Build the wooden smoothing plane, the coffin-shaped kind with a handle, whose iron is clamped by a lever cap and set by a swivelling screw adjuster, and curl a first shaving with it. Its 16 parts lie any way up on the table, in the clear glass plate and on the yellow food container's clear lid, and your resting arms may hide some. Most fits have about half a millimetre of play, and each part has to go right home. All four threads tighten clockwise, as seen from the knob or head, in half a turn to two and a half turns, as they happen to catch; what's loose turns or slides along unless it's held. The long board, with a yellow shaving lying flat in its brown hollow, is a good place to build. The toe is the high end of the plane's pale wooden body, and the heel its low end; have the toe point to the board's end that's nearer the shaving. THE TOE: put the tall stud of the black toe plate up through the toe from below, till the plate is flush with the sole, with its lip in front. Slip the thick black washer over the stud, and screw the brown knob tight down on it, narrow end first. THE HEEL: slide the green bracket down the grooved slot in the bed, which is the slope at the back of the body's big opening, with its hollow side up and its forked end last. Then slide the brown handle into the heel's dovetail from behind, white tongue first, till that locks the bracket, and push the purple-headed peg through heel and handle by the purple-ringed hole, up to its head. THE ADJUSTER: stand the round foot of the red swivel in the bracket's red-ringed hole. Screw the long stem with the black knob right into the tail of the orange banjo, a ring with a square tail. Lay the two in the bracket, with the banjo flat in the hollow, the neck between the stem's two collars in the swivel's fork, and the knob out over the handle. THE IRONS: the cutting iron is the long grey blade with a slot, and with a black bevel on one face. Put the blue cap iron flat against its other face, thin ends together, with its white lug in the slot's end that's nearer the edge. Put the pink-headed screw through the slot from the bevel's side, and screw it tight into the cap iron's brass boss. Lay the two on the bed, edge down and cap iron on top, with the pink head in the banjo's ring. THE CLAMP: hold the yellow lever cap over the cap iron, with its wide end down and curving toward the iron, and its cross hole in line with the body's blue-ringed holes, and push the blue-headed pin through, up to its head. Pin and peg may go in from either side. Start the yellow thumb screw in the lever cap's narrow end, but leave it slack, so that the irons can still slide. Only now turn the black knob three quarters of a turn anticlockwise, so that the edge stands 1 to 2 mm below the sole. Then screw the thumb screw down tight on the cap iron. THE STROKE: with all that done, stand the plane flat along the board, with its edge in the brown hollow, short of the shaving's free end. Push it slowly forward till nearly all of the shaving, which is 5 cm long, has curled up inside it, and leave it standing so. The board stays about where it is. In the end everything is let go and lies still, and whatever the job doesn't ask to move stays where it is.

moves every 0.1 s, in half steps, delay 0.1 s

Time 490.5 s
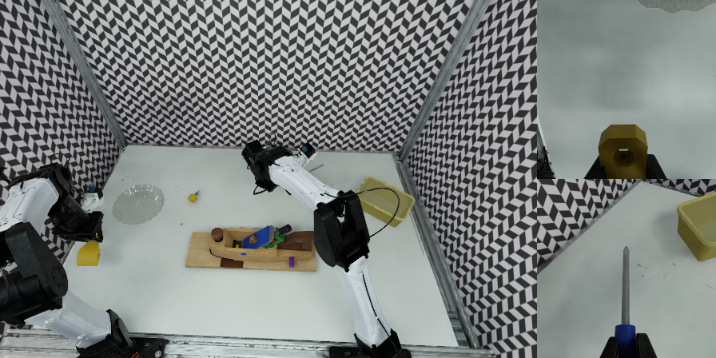C550 R526672395563556554559512420013 L380682348500600503600500497026

R418464462524486503490 L571446571532524495490
R441466481522492503490 L551452556528516497490
R445468478524492505490 L553452558530518497490
R443472470524490505490 L561452557532520495490
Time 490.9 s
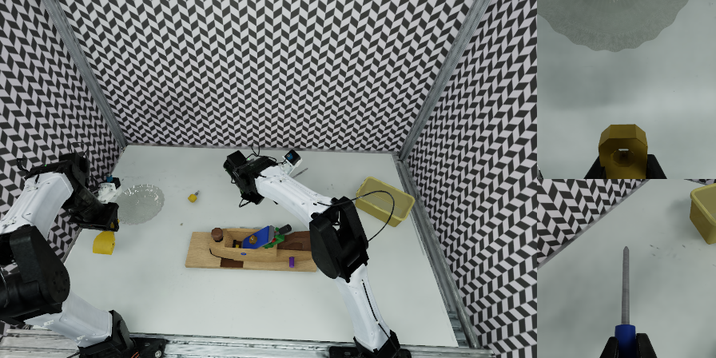C550 R515671389556555562565517426013 L389680354503600509599498487026

R432472459526488507490 L575448565536524492490
R441468473524490507490 L559452555532518493490
R439470471524490509490 L560450553532518493490
R442474467524490509490 L566448555532520493490
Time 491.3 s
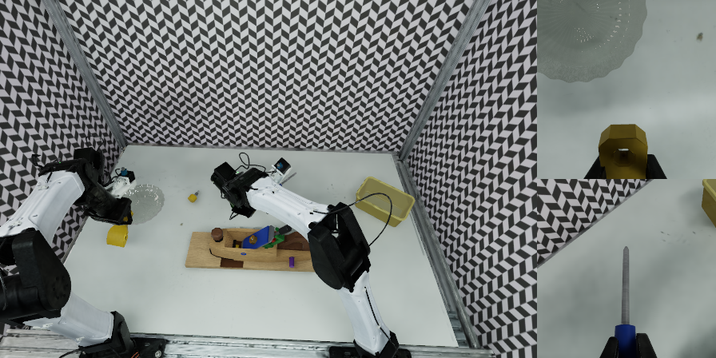C550 R505670382549554569570523433013 L398678360506598516597497476026

R436478455526488509490 L583442560536526490490
R448474466524490507490 L566444551532520491490
R444474462525490511490 L566442549534520489490
R446476458525490513490 L574440547534522489490
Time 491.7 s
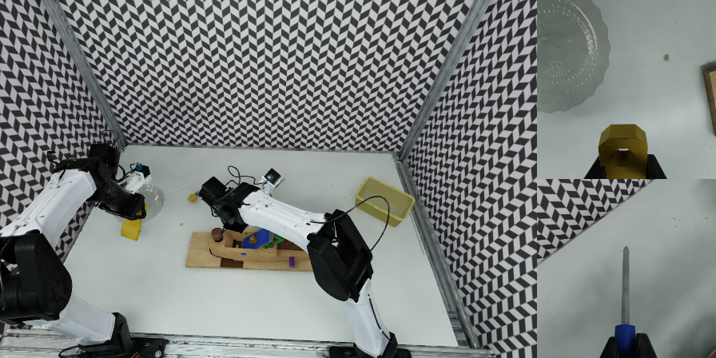C550 R497671375541552575575528439013 L407676364511597522594497466026

R442480447525488515490 L590438550535526486490
R452478460523490511490 L574442543532520489490
R450480456523490513490 L574440539533520487490
R454482452523490515490 L580436537533522485490
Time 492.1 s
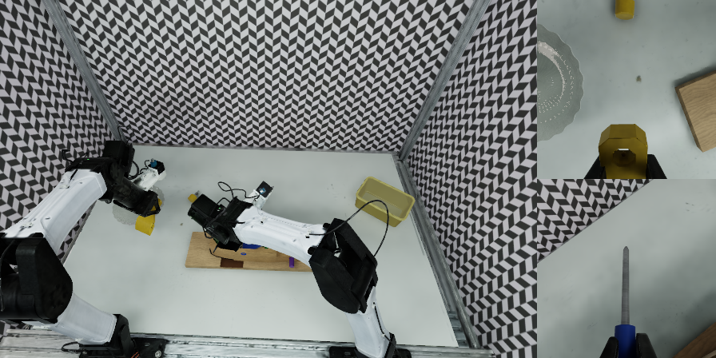C550 R490671367533551580578534447013 L417674367517595527590497456026

R449486438523486517490 L596434538535526482490
R458482454521490515490 L579442531531522485490
R458482454521490517490 L579442529529522483490
R462484450523490519490 L583438524531522483490
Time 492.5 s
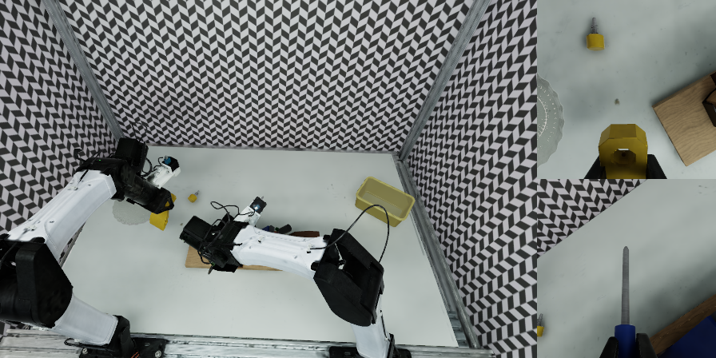C550 R484673357523549584580540455013 L428672370524592532584497447026

R461492434523486519490 L601436520531528481490
R464486450519490517490 L583440518529522483490
R464484450519490521490 L581440514529522481490
R470486445519490523490 L585440510529524479490
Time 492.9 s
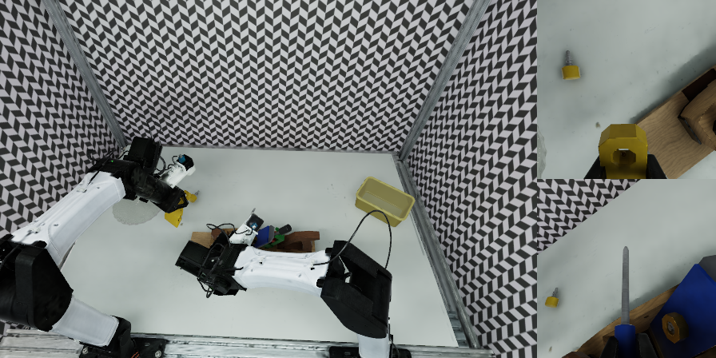C550 R480675347513547587581546463013 L439669370531589535578497438026

R475496429519486523490 L600438506529528477490
R474490445517490519490 L582446502525524479490
R474490447517490523490 L582448498523524479490
R479492443517490525490 L586448494525524479490
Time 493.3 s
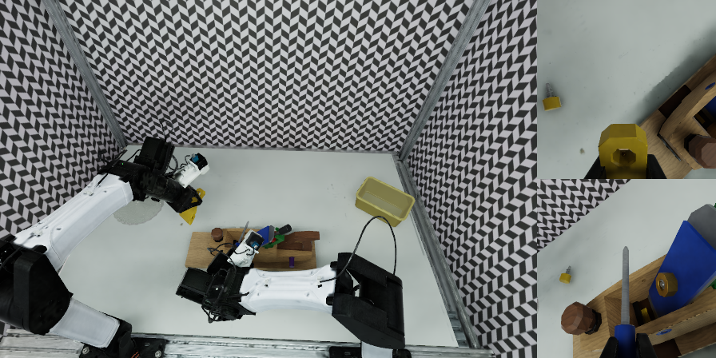C550 R478678337502546589581552472013 L450666370540584536571497429026

R485500427517486525490 L602444490527528477490
R482492445515490521490 L584444490523524477490
R482490457513492523490 L580442490523524475490
R488490464513496523490 L583444484525526475490
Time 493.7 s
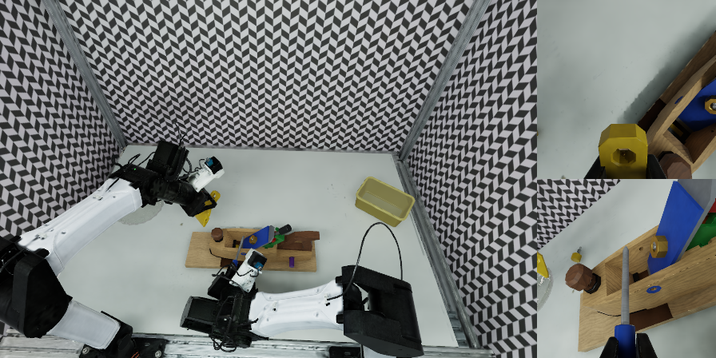C550 R477681327491543590580557480013 L461665367548581535562497422026

R494494456513494521490 L597444476525530473490
R492494456511492522490 L609446465525534471490
R492494462511494522490 L607448465525534469490
R495492470511496520490 L602450463525532469490
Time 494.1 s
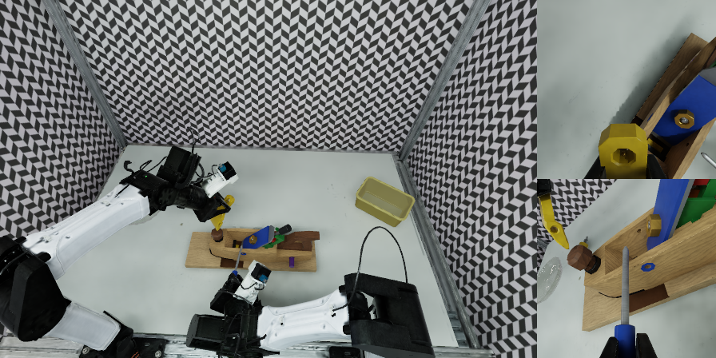C550 R478684320484542589577562485013 L473665362557576531551497414026

R495494470509496520490 L594468464525530469490
R495496468509494520490 L587484464525528469490
R497496470509496520490 L577492469523526469490
R497502474509494520490 L559492481521520471490
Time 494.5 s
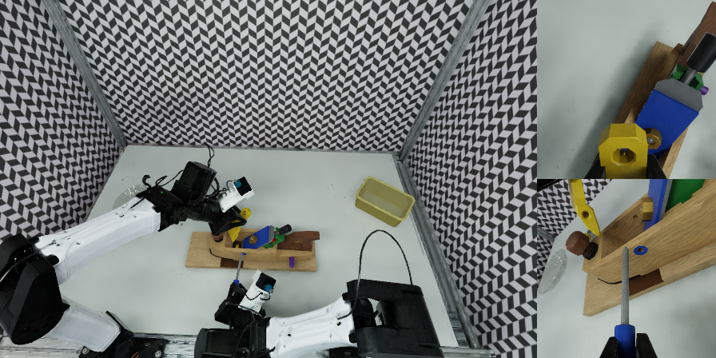C550 R479686315477541589575565489013 L483672354565572525539497408026

R497504476509496520490 L548484496521514473490
R499504482507496518490 L538480504519510477490
R494500494507498516490 L534470506517508479490
R492498504507500514490 L530470503513508483490
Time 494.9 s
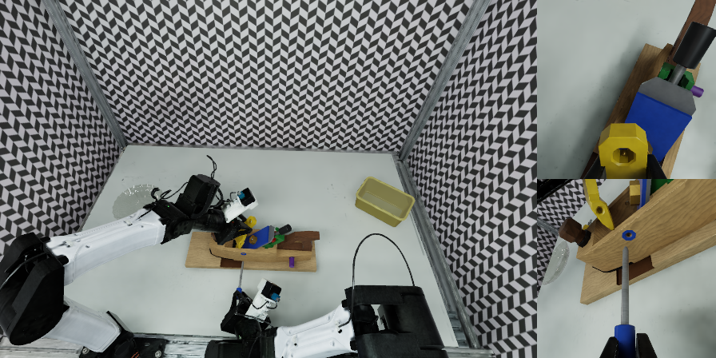C550 R481690313473539588573568492013 L486674353570567527537499407026

R490500510507500512490 L526472501511508485490
R490500510506500510490 L524472499509508488490
R492502510506500508490 L524472499509508488490
R493504512506500506490 L524470499509508488490
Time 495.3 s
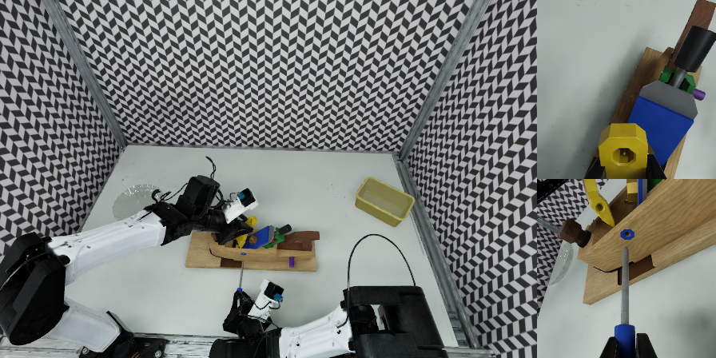C550 R481691314470537588570571493013 L486674353571565527536499407026

R491508512 L522474499508508490490
R491510514 L514480499506506492490
R490508508 L508486502504502494490
R492506504 L504490502
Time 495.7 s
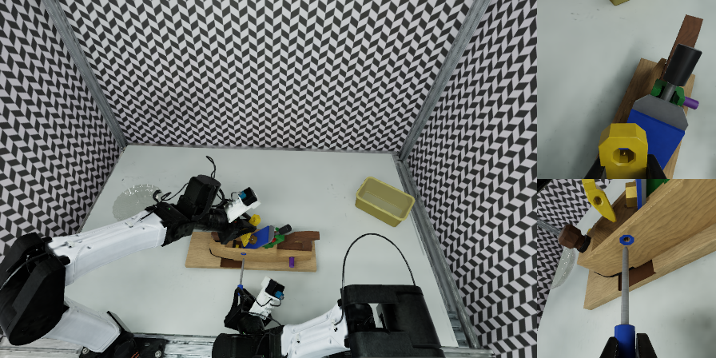C550 R481692316470536588569572494013 L489672353574562527534500406026

R492504500 L502494502
R492506500
R494506500
R494506500
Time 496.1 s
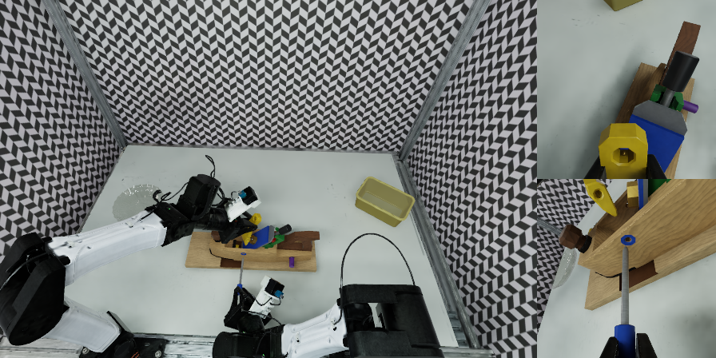C550 R480692316469535588568573495013 L489671353575561527533501406026

R496504500
hold
R496496500
R498496500
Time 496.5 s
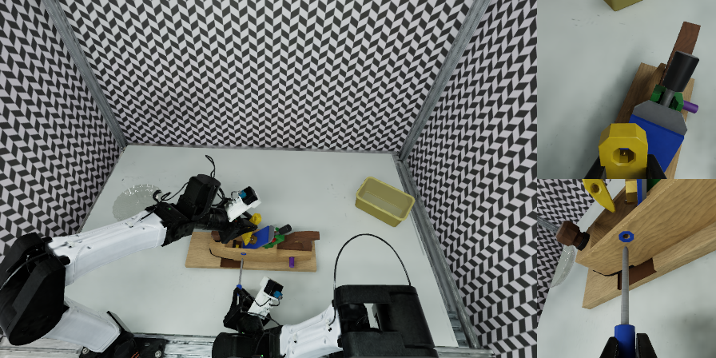C550 R480693316469535588569572495013 L489671353575561527534500406026

R498496500
R498496500
R498496502
R498496502
R498496502
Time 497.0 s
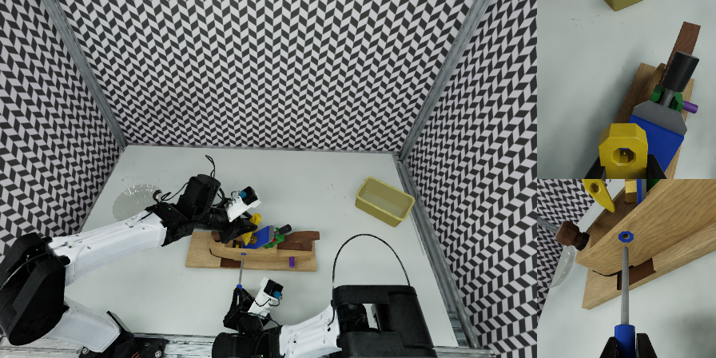C550 R480693316470535589569572495013 L489671353575561527534500406026

R498496500
R498496500
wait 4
L498504500502500502490
L496510500
L496514500
L496520500
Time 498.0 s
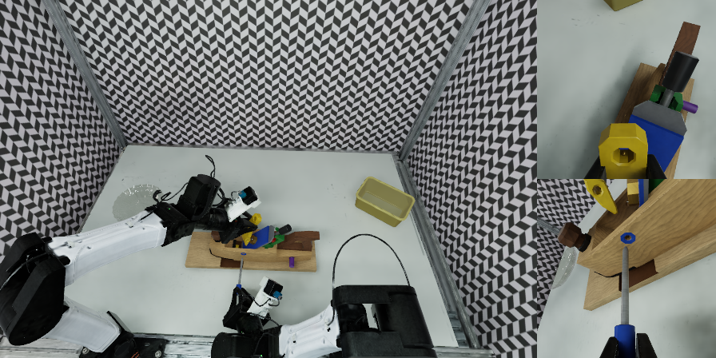C550 R480692316470535589569573495013 L489672353575561527534500406026

L498520502
L500520504
L500516506
L500512506
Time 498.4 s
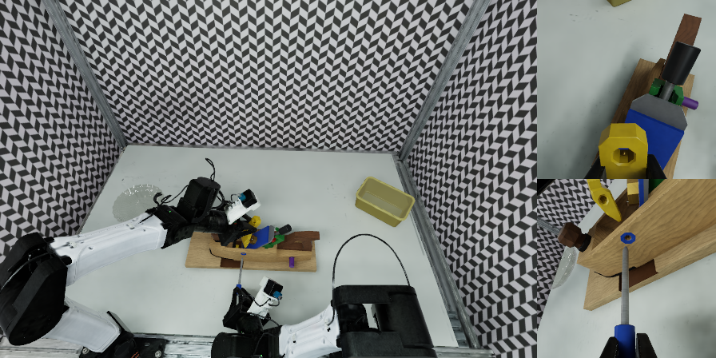C550 R480692316470535589569573495013 L489673353575561527534500406026

L500512504502512502490
L500512500502522504490
L502512496500534504490
L504512494500540504490
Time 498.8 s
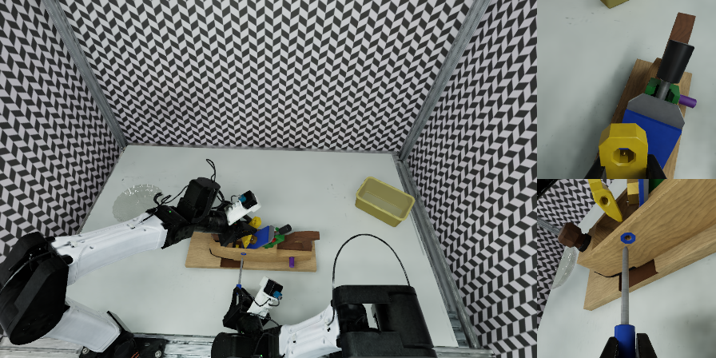C550 R480692316470535589569573495013 L489674352576561523527502404026

L504510490500544502490
L503510484498544502490
L501510484498542502490
L499510486498540500490
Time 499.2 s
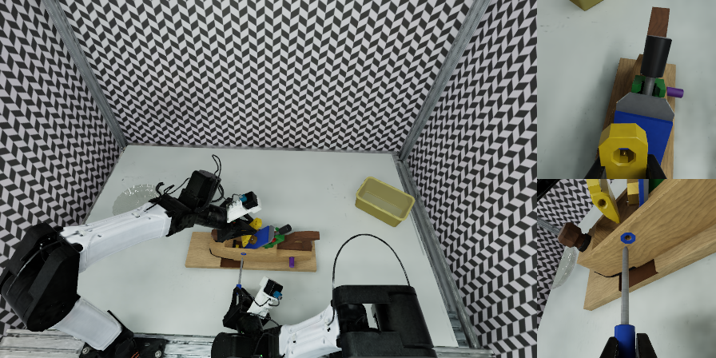C550 R480692316470535589569573495013 L490673352578562509509503400026

L497512486496534500490
L497514484494530500490
L497512486494520500490
L497510488494514500490
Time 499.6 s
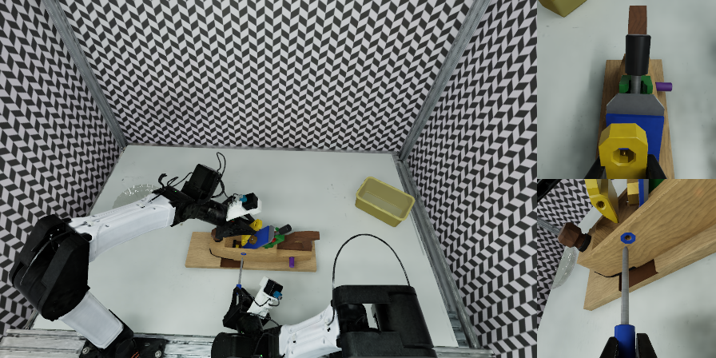C550 R480692316470535589569573495013 L490674351579562500496504400026

L498510492494508500490
L498510494492506500490
L498508496492506500490
L498510498492504500490
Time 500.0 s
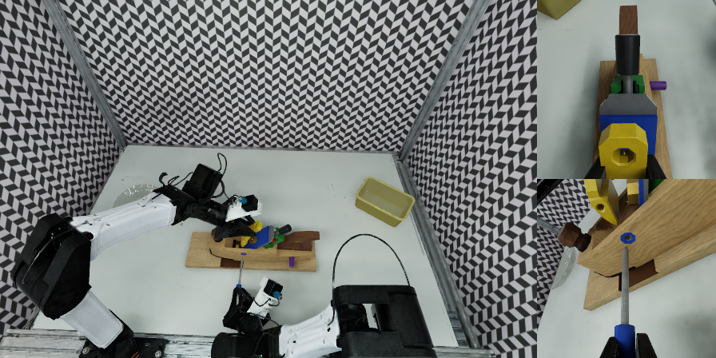C550 R480692316470535589569573495013 L490674350579562497493504400026

L498510496
L498510496
L498510496
L498510496
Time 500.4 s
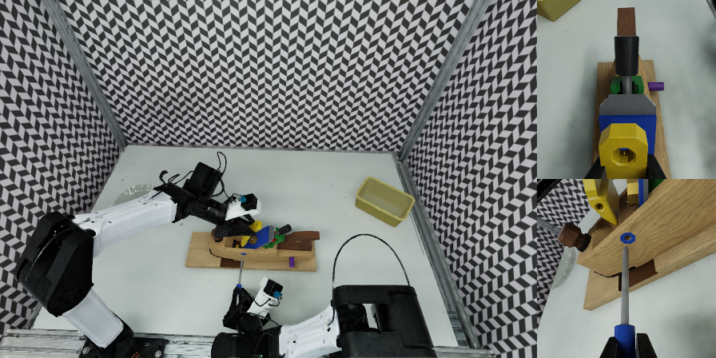C550 R480692316470535589569572495013 L490674350579561495492503400026

L498510496
L498510498
L498510498
L498510496
L498510498
L498510498
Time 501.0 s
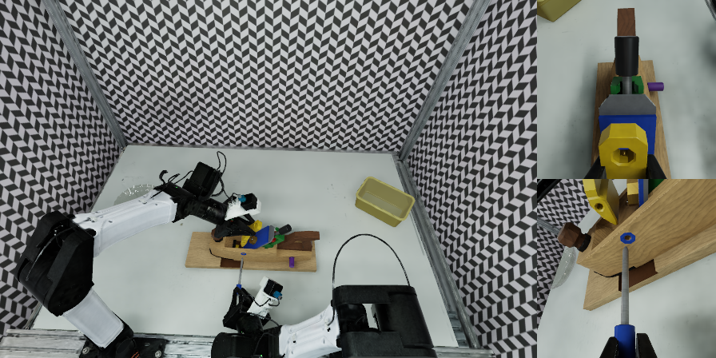C550 R480692316470535589569573495013 L490674350579561495492502400026

L500508494506498502490
L501506488514498501490
L499506484518498501490
L499506482520498503490
L499504484514498503490
L499502486508498504490
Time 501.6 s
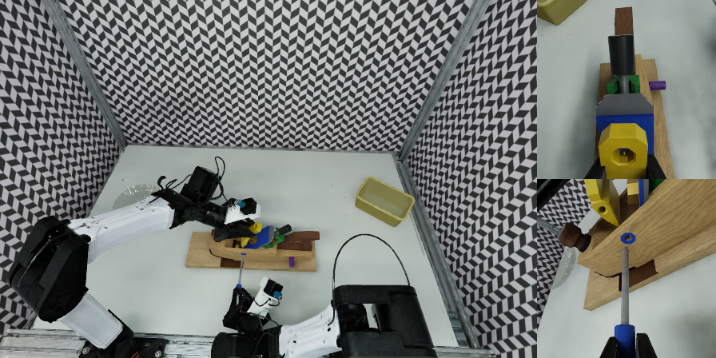C550 R480692316470535589569573495013 L490674349580560500492510401026

L499502488
L497502488
L497504488
L497506488
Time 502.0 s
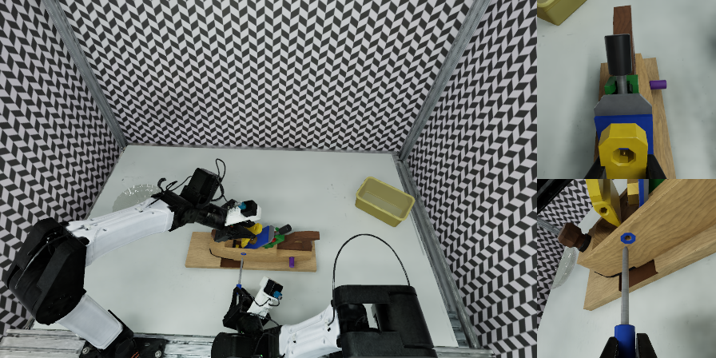C550 R480692316470535589569573495013 L490674348579561501492512401026

L496510494496498502490
L496512496492498502490
L496514500486498503490
L496514502482498503490
L496516504478498503490
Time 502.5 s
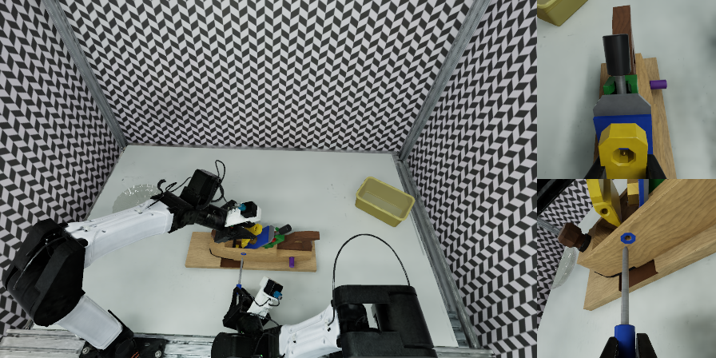C550 R480692316470535589569573495013 L490674349580560501492511401026

L498520504478500503490
L496522502482498505490
L496522500486498505490
L494524498490498506490
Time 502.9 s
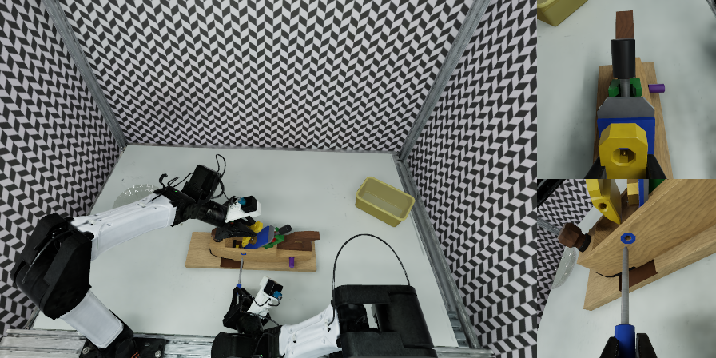C550 R480692316470535589569573495013 L490674350580559497492506401026

L494524498490498506490
L494524498490498506490
L494524498490498506490
L494524498492498506490
L494524498492498506490
L498514494498498506490
L500504490504498506490
L499502484512498505490
L497500480520498505490
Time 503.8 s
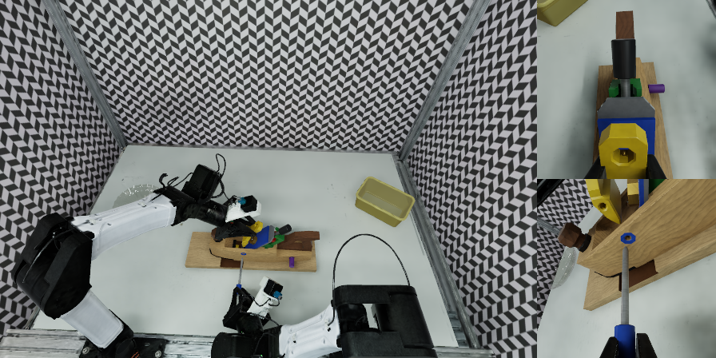C550 R480692316470535589569573495013 L491674349580560498492507401026

L497500478522498503490
L497498484522498501490
L499490488516498497490
L500490490512500497490
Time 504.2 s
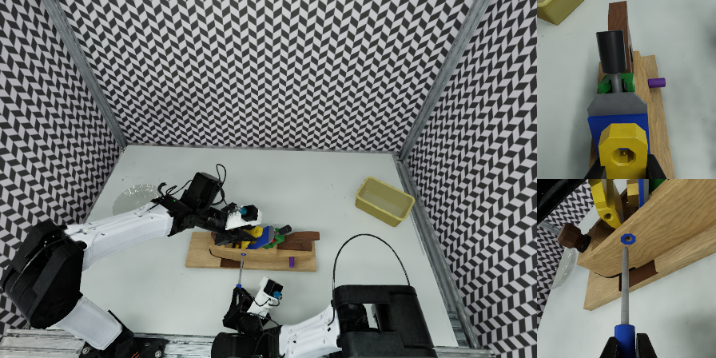C550 R480692316470535589569573495013 L490675347579561504492516402026

L500490492506500500490
L500492492
L500490492
L500490492
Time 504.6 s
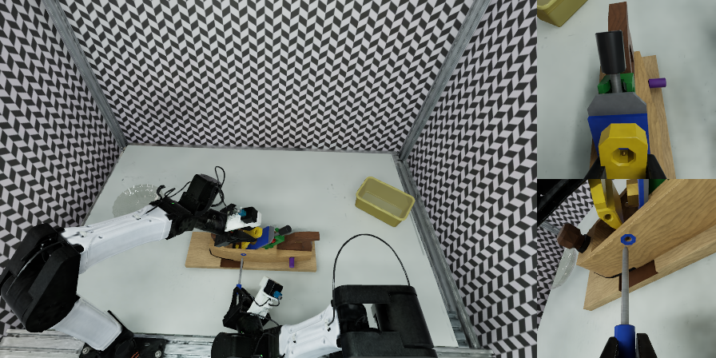C550 R480692316470535589569573495013 L490675347579561505493517402026

L500492494
L500492494
L500492496
L500492496
